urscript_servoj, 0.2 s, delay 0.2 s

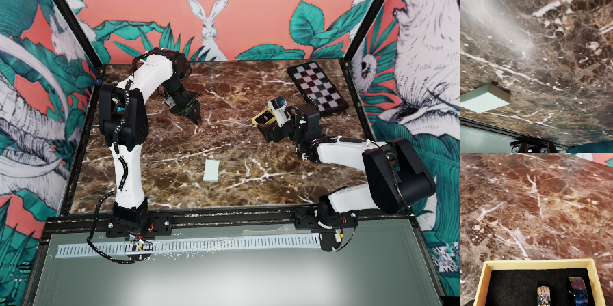R joints 21 77 24 25 -14 -7, 325 -135 120, 72 53 -46, 59 -81 0, 75. L joints -18 123 106 -82 27 -68, 336 113 117, -27 -40 -88, 79 -61 3, 16. Camera -182 27 844, 47 -3 -88, -5 -100 1
servoj([0.3737, 1.3380, 0.4192, 0.4411, -0.2523, -0.1216]) # right
rq_move(55) # right
servoj([-0.3128, 2.1381, 1.8533, -1.4341, 0.4752, -1.1885]) # left
rq_move(214) # left

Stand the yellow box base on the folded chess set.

servoj([0.2025, 1.3308, 0.4739, 0.3977, -0.2179, -0.0894]) # right
rq_move(62) # right
rq_move(212) # left
